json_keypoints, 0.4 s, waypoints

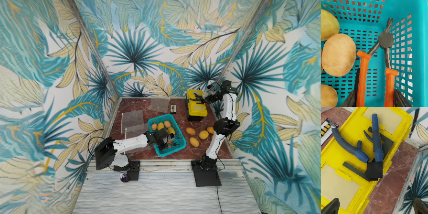R 492 -406 270, 52 14 -84, 45 -88 13, 93. L 132 0 107, 6 -50 -86, -92 -36 14, 47. Camera -107 58 905, 62 -2 -78, -1 -100 2
{"right": {"points": [430.2, -423.3, 370.8, 466.9, -356.4, 262.5, 517.7, -455.9, 276.7]}, "left": {"points": [125.1, 59.8, 211.0, 101.4, -12.1, 112.1, 163.0, 11.8, 102.5]}}

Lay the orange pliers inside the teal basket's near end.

{"right": {"points": [430.0, -423.2, 370.9, 466.6, -356.1, 262.5, 517.5, -455.7, 276.7]}, "left": {"points": [127.6, 55.1, 169.0, 129.1, -12.6, 69.2, 150.7, -3.7, 66.2]}}
